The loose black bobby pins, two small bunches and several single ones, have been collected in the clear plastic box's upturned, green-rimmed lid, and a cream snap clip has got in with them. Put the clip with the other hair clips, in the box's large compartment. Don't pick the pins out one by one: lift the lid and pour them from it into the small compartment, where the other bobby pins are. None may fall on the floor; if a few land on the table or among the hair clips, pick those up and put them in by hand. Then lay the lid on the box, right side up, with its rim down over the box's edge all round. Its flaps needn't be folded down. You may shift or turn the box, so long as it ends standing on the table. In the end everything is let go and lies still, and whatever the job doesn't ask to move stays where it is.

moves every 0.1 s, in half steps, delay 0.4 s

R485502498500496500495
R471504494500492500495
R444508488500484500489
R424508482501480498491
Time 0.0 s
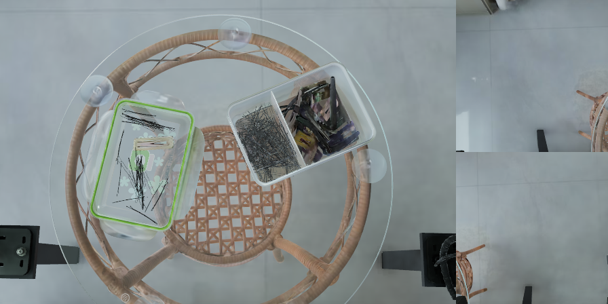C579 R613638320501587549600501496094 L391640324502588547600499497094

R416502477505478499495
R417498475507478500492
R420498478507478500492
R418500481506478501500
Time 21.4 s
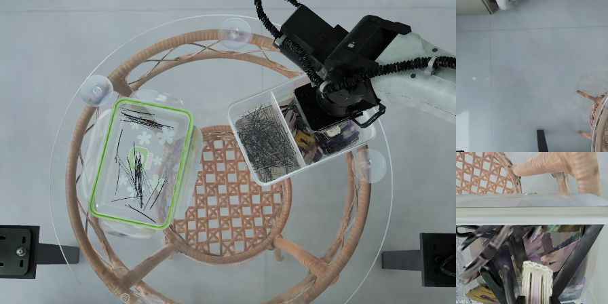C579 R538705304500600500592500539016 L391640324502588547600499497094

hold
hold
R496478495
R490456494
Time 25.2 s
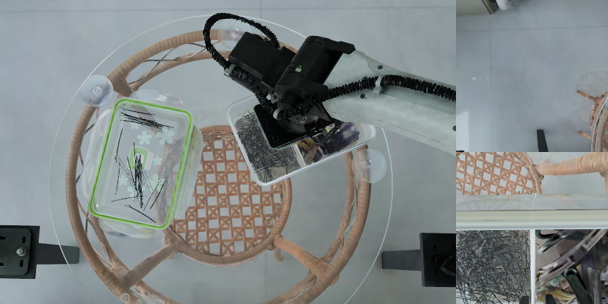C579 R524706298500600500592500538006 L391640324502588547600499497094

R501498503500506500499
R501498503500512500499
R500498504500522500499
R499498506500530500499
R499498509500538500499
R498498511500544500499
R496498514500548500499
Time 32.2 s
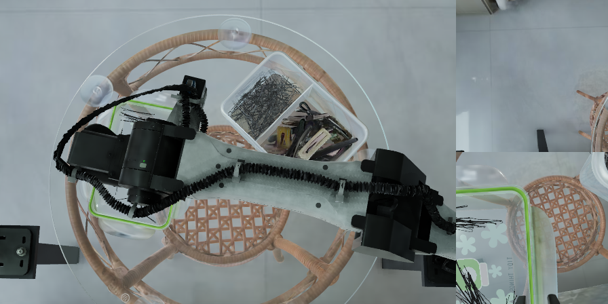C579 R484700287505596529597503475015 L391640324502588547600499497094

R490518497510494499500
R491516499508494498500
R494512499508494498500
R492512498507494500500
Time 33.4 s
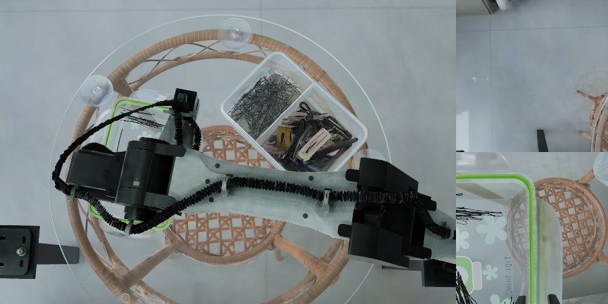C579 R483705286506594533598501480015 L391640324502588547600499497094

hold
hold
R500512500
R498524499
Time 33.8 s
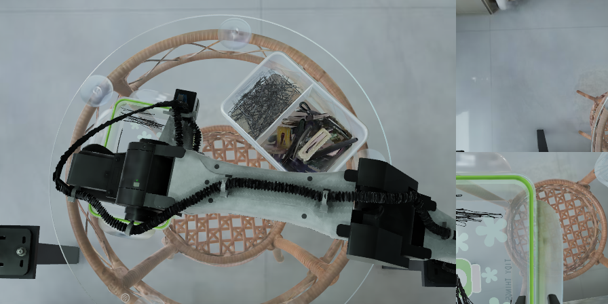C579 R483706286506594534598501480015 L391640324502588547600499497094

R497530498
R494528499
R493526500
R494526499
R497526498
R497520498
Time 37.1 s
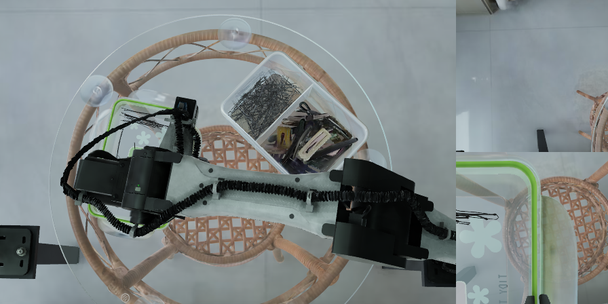C579 R482714286505594534598502480003 L391640324502588547600499497094

R512492500498498496500 L509496508503496490500
R517482499497496493500 L518492513509490482500
R524452503498494492500 L536490517511486469493
R530424504498492492500 L551488519517484461493
R529422506497492493500 L546490516515488467495
R524396510499490497500 L553488509516490465494
R522370511501490503500 L560486506517490464494
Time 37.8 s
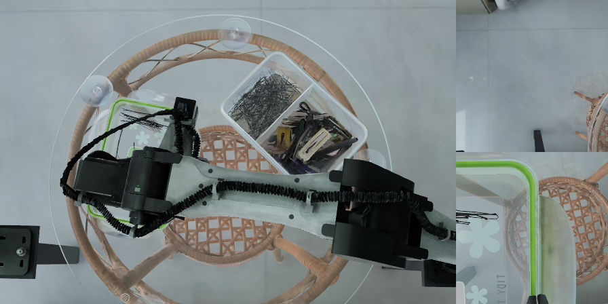C579 R482714286506594534598501480002 L392640325504588547600496500093

R521352512501490505500 L564490502517492461500
R504334524504486516500 L569490502518492459494
R502348524505490519500 L548486506516494470495
R495342532506486525500 L552486506515492467500
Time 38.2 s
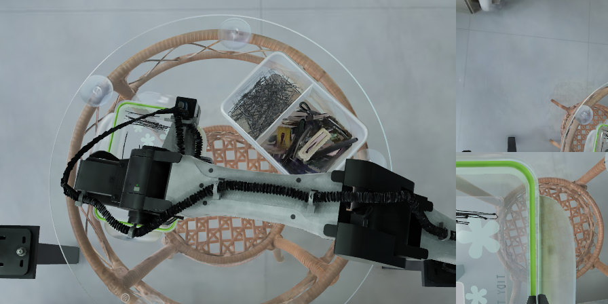C579 R485712285510594533598495483002 L398641326513585551598481507084

R495348532506486525500 L551484508515492467500
R493346547509476528500 L566490503517490461495
R498362543508480526500 L552486503516492470495
R496358553510472530500 L556482504517490464500
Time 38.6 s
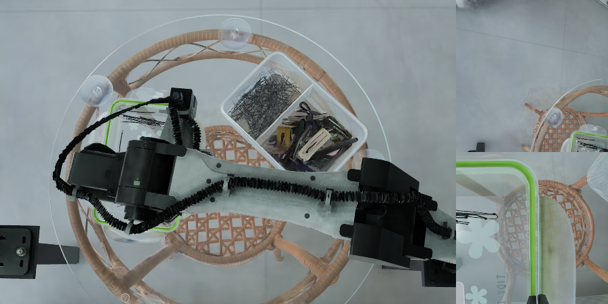C579 R485703286509594533599495489002 L405642325523580555594467510078

R494378545511476528500 L540478510518492471500
R510392557509468524500 L552484506517490464494
R526398569508462521500 L562482505520488459494
R523404563508466521500 L555480505519490465500
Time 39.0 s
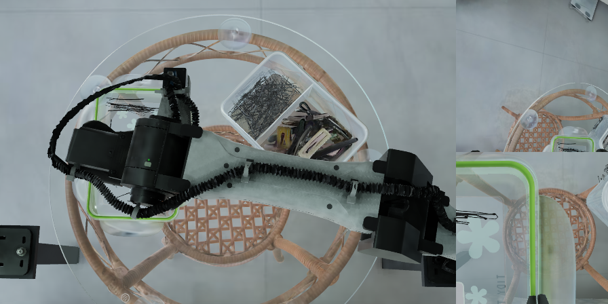C579 R484693290502594533600499497002 L413643323531575559588454512074

R521396573512464523500 L554472507521488461495
R518394574512458526500 L556468512524484456495
R514402558512462523500 L545476511522486464500
R520400563513460524500 L543470510523484462495
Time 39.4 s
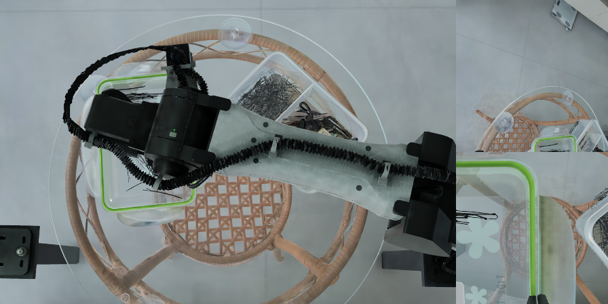C579 R489690296498595531599499511002 L421645322539567563580441514069

R522398572513456524500 L543462514528480458495
R517404557513462524500 L538466511523484465500
R521400566513460524500 L539460509526482460495
R524400568513456524500 L542452511528480454495
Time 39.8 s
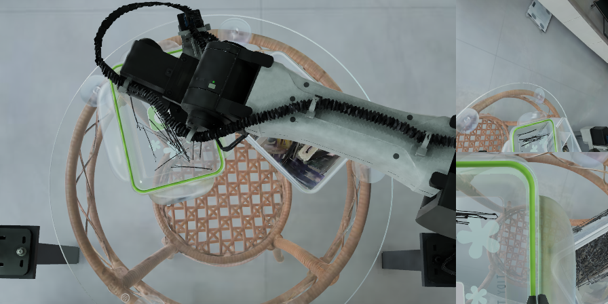C579 R494687305493596529597499526002 L430646320548557567568428513064

R516402554513462524500 L534458509525484462500
R526400562515460525500 L536452506526484457500
R529398564515454525500 L539444505529484452500
R518402548515460525500 L531450502526488457500
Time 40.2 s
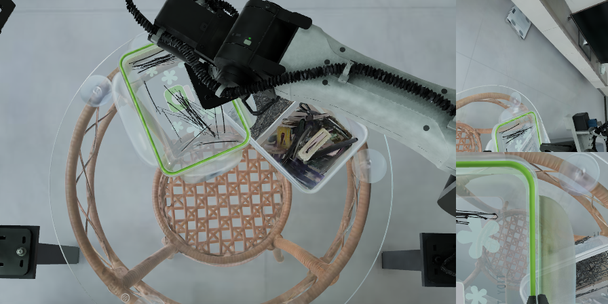C579 R500685314488596525591500542002 L438646319553545572556418511058

R522398560518464525500 L532450498523490453493
R522392565519466526500 L534444495524488449493
R512392554518472527500 L531448491522492455495
R513392559519480526500 L540452484521494450495
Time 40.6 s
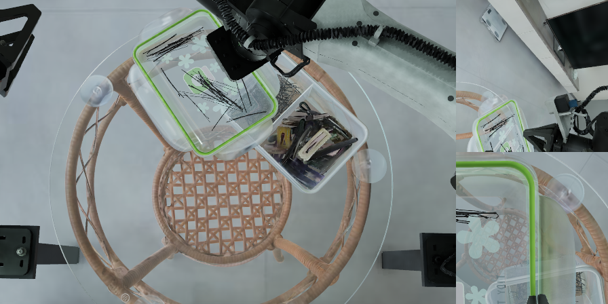C579 R506684323484597521583502556002 L447646316558532575542409506057

R519402558519486523500 L542452481520494444500
R510414541516488519500 L556468469518500443495
R505430526513492517500 L558472465513502443500
R498442511511492513500 L537468481511498451500
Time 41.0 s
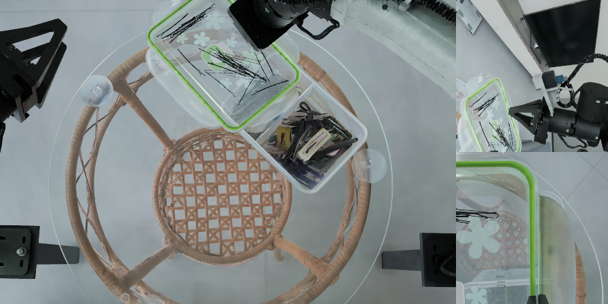C579 R511680332478596519576505565002 L454646313562518576527404501049

R494446506508494514500 L534474483509500459500
R491444506510494515500 L536482482509504466500
R491444506510496515500 L543490475506508471500
R493448508511496513500 L543514486503508483500
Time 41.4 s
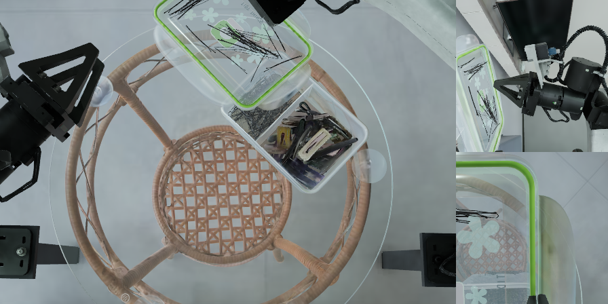C579 R514675338474594522574505567002 L465648307568504573510401496044

R498456508510498511500 L534522497501504491500
R500460507508500510500 L529524506500502496500
R500462507509502508500 L524518503500502496500
R499464506509502508500 L516512505500500496500
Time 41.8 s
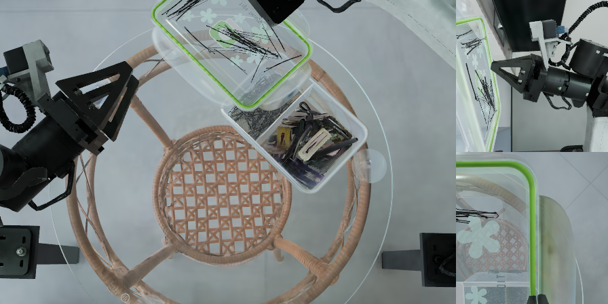C579 R513674337472594521572506569002 L474653303572499569503400496044

R498474503506500506500 L510506506500498496500
R495488504 L506504509500498496500
R495500504 L505504510500498496500
R498508503 L505500510500498496500
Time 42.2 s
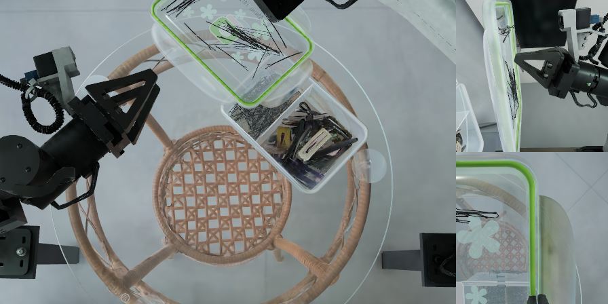C579 R513671338470593522572507570002 L479661304573504569507400499044

R499510502 L506496509500498496500
R499510502 L505494510
R499510502 L504494512501496494500
R499510502 L506492513503496495500
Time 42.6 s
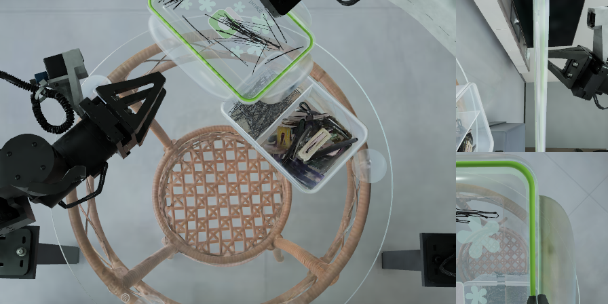C579 R513668338467591525571507570002 L480666305572508569511401500044

R499510502 L503484511502496492500
R499510502 L503476511503498490500
R499510502 L501472510503498490500
R499510502 L502472508504498489500
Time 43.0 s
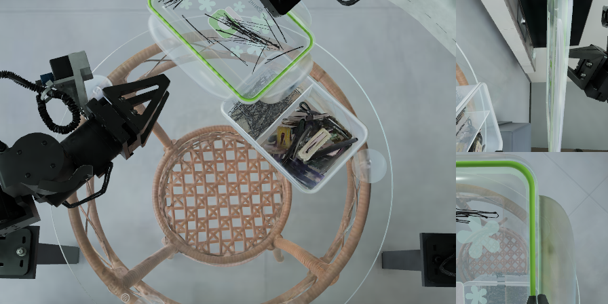C579 R513667338467591525571507570002 L481669305572511569514401502044

R499510502 L503472507504498489500
R499510502 L503472507504498489500
R500510500 L503476507503498490500
R500510500 L503480507502498492500
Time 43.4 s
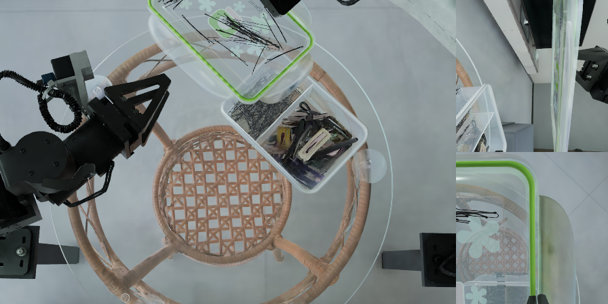C579 R513667338467591525571507570002 L481670306571512569515401502044

R500510500 L504486505
R500508500 L503490502
R501508498 L502496501
R501504498
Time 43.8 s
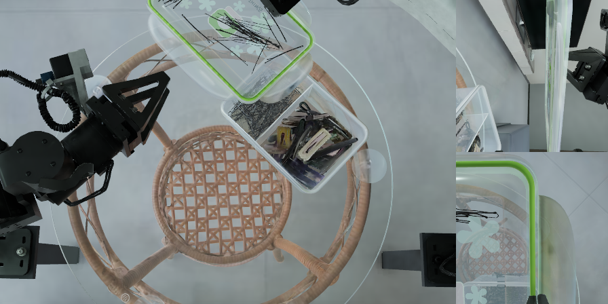C579 R513667339467591525571507570002 L481668306571509569512401501044

hold
hold
L510496503500502500500
L518494509501504498500
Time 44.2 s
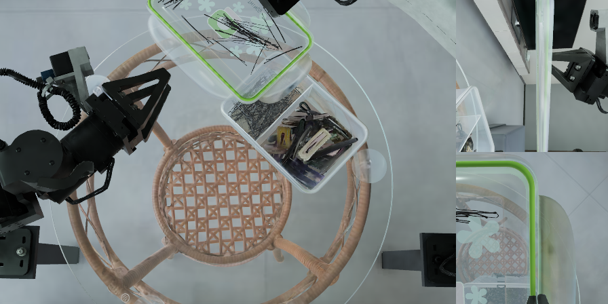C579 R513669339467591524571507570002 L481667307572507570510400501044

L530496523
L535502531
L536502526502504501500
L530500520
L526498515502504501500
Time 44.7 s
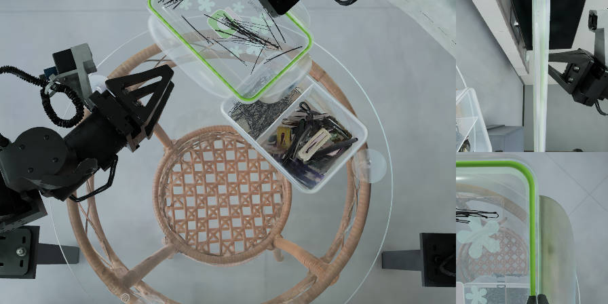C579 R513669339467591524571507570002 L483666308571507570509400500044

L521502515
L519504511
L514506508
L515506507
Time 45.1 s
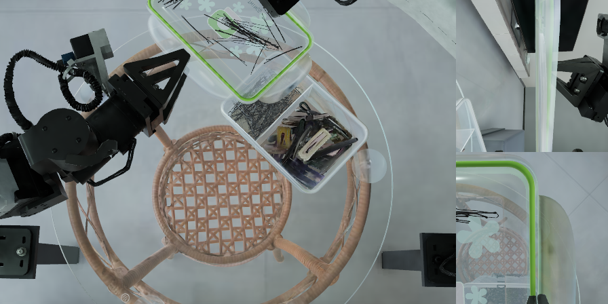C579 R513669339467591524571507570002 L488667314570507571509400501044

L511502502
L508502498
L504500498
L504502498
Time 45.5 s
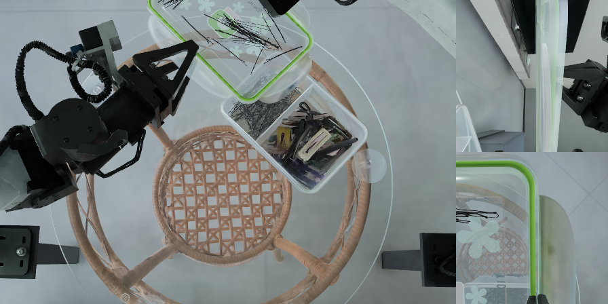C579 R513669339467591524571507570002 L490667316570507571510400501044

L504502498501502503460
L505502496501504503460
L504502498501502503476
L502506497500502504490
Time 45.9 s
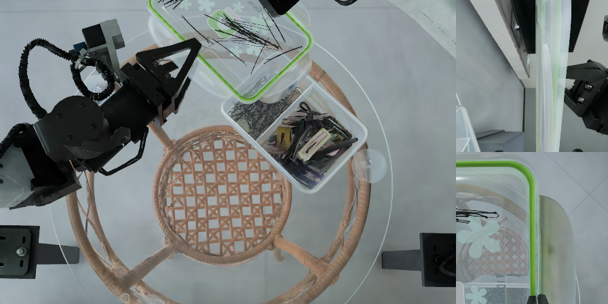C579 R513669339467591524571507570002 L491667317570507571509400501044

L502506497500502504490
L502506497500502504490
R497504501 L502506497
R496510502 L502506497
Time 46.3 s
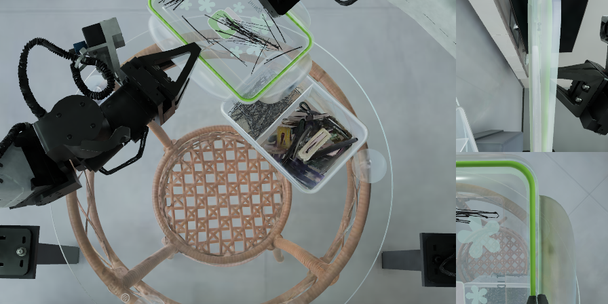C579 R513669339468591524571507570002 L491667317570507571509400501010

R495514504 L502506497
R495512501 L502504497
R496508502 L502502497
R496506502
R497506501
R497504501
R497506501
R497504501
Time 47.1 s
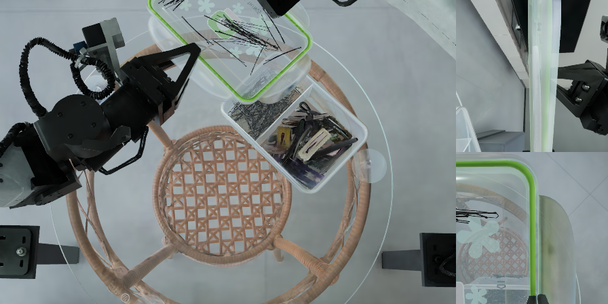C579 R512670339467591524571507570002 L491668317570508571510401501010

R497504501
R499504502
R499504502
R501504503
R501504503
R501502503
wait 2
R499502502501502498534
R499502502501500498534
R501502503501502498521 L499494502
L497482505500496488490
L496480507499494486490
L496480507501494487490
R508496491497500498500 L496480507501494487490
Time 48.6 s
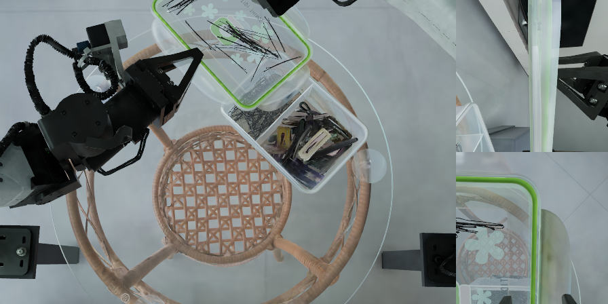C579 R512670339467591524571507570034 L491670316572512569516401501010

R516490482494498494500 L496482507500494488490
R520466475498488496500 L495488504499496490490
R523442470501478498500 L495494504499496495490
R528424461508466502500 L495484504506498490490
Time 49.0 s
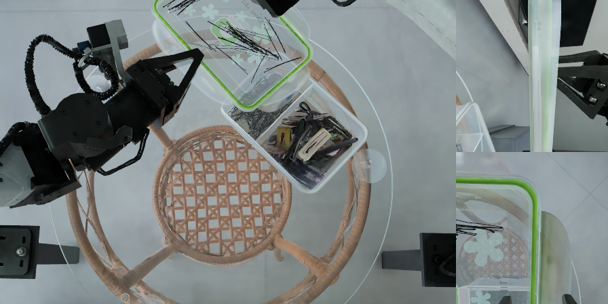C579 R512671339467591524571507570034 L491670316572511569515401501010

R532410451512456507500 L493474503514500485490
R545404434515448509500 L485502505516500489490
R559406421515444509500 L476536504519502495490
R561424418514446508500 L468580506513500513490
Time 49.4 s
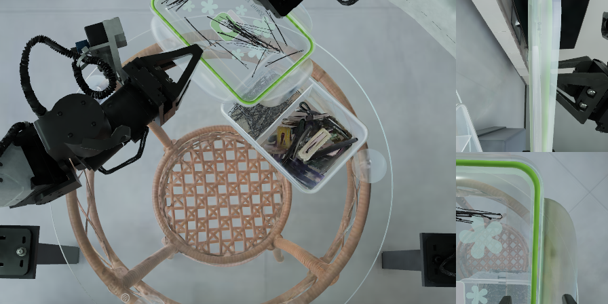C579 R513669338468592523569506572034 L491667317572507569510400500010

R555436424514448508500 L465598507510500527490
R542452434510456506500 L475576503510504527490
R544452431512456507500 L481554500511506525490
R551450423514452508500 L484546500511506528490
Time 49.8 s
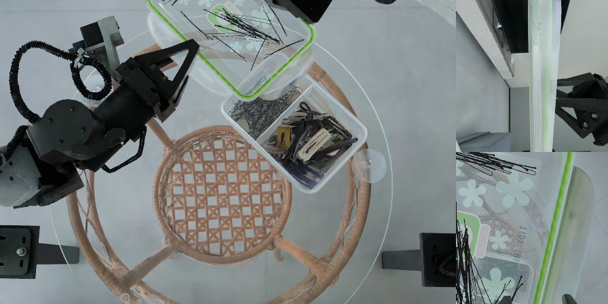C579 R518659332461589522552502585034 L490666317571497571502400494010

R562446413517448510500 L486538496510506527490
R565438408521444512500 L489536496509506528490
R562440404522444513500 L492532493507506527490
R561446403521442512500 L494530491505506526490
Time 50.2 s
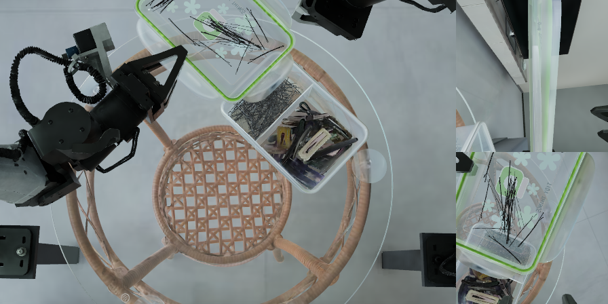C579 R524654324456588519534497594034 L485675320569501572510401491010

R559454402521442512500 L495528490505506526490
R559458402522444511500 L495526490505506526490
R558458400522446511500 L495526490505506526490
R557456401522448513500 L495526490505506526490
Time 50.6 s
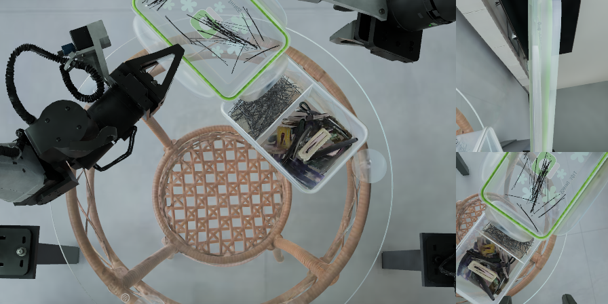C579 R533647315449584517513488598034 L485676320569501573516402487010

R552458414521460512500 L495528490505506526490
R547464426516470512500 L496528491504506528490
R531476441509478508500 L497532489504506533490
R519488453501484505500 L496536488504506535490
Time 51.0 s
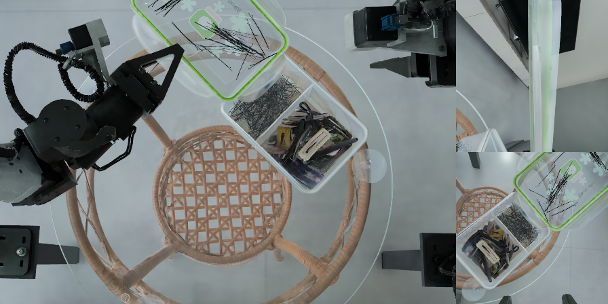C579 R541641305442580515492475597034 L484675320569501573520403483010

R509496461497486505500 L497534486506506541490
R507498465495490504500 L499532486507506546490
R508498467495492504500 L501528482508506549490
R508498467495492504500 L506522478508506552490
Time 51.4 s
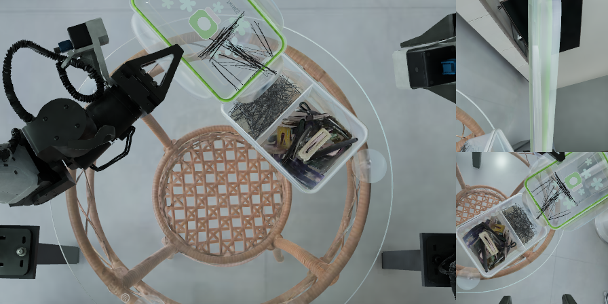C579 R547636300437576517483465592034 L484675320569503573526406480010

R509496470495494504500 L509522477506508555490
R506492478498496503500 L508524479506508560490
R501496487 L504522481504508563490
R500500496 L501520479500510566490
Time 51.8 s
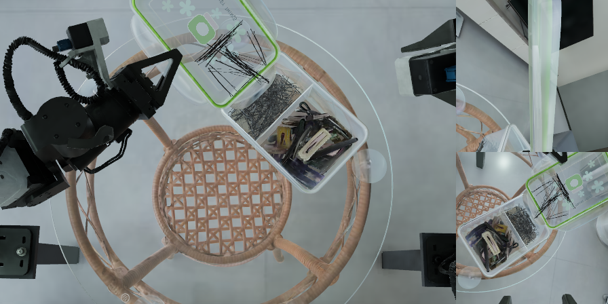C579 R548636298437576515480465592034 L484675318569510572539411475010

L502512478500510566490
L502504478500510566490
L504506474500512566490
L504508474500514566490
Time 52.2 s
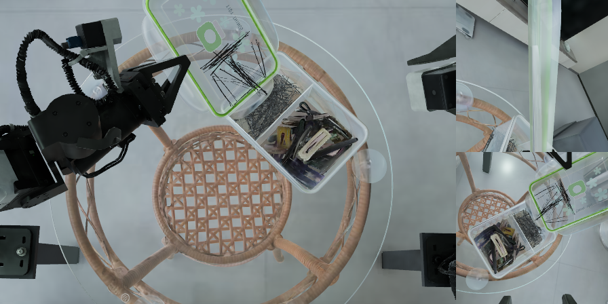C579 R548635295435575513479466592034 L487672315569520570554421470010

L503512476497516566490
L502510480497518566490
L504512486497520566490
L506524490495520567490
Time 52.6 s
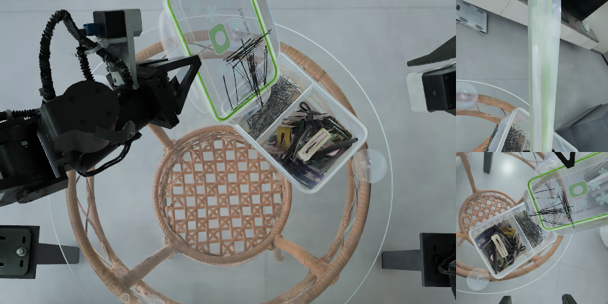C579 R548635295435575513479466592034 L491666313567533567567434465010

L508536491494520564490
L506542487492518556490
L502540485493516547490
L499538483493514538490
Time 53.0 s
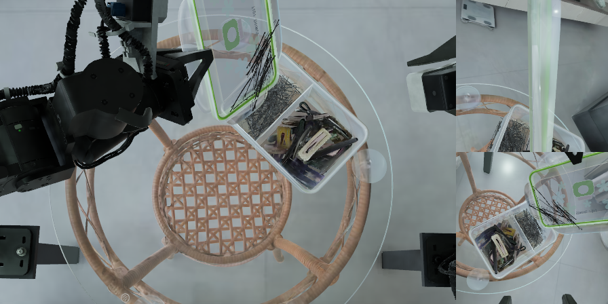C579 R548635295435575512479466592034 L495658312564543563575449459010

L500534484493512531490
L501532487493512526490
L504526489494510522490
L506524490495510520490
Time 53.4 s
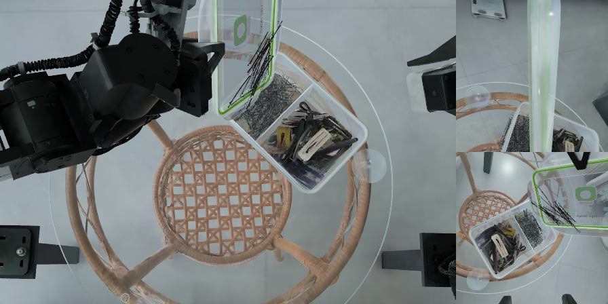C579 R548635295435575512479466592034 L498656313559554561581462456010

L508522491496510519490
L506522490496510519490
L503526488494510517490
L501530487494508517490
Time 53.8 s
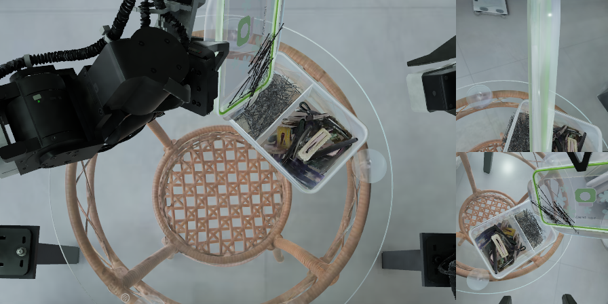C579 R548635295435575512479466592034 L499655313557556560582465454010

L498532487494508517490
L498534487493508519490
L497532489494508517490
L497532489494508517490
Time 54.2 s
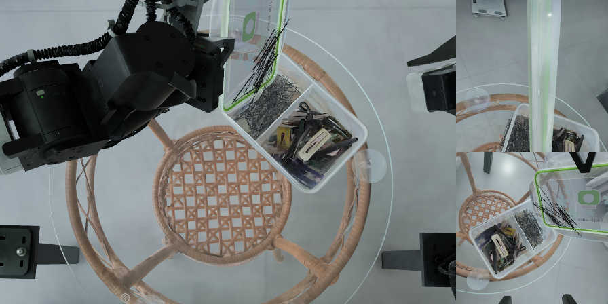C579 R548635295435575512479466592034 L501654314558556560581465453010

L496530488495506516490
L495522490496504511490
L497512493498504508490
L497502498
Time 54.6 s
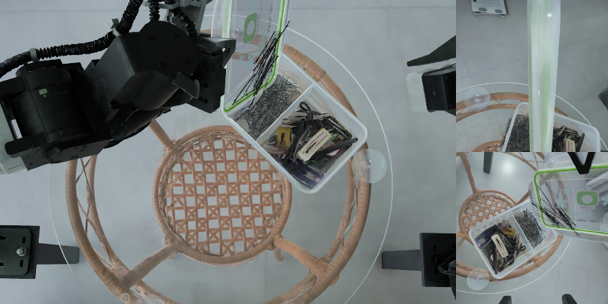C579 R548635295435575512479466592034 L501655313557557559582467453010

hold
hold
hold
hold
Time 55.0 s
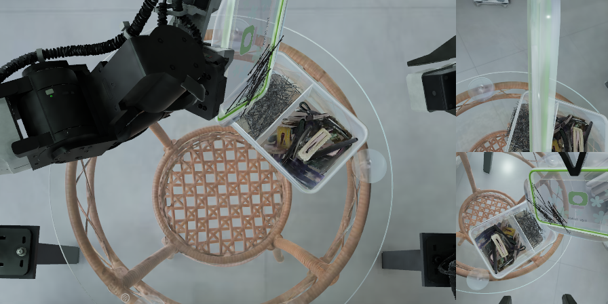C579 R549635295435575513479466592034 L501658312555562556582471451010

L497506501499502506490
L494514499498506515490
L497514501496512526490
L500516504497516533490
L509508512497520536490
